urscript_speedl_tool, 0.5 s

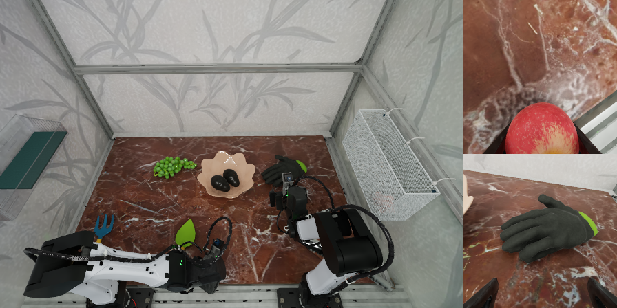R 212 822 504, 1 45 89, 99 -13 6, 94. L -68 858 201, 32 91 27, 83 -13 -54, 55. Camera 886, -1 76 64, 100 1 0

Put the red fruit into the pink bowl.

speedl(in_tool([0.000, 0.000, 0.000, 0.00, 0.00, 0.00]), a=5) # right
rq_move(0) # right
speedl(in_tool([0.115, -0.011, -0.122, 0.21, 0.16, -0.23]), a=5) # left
rq_move(151) # left
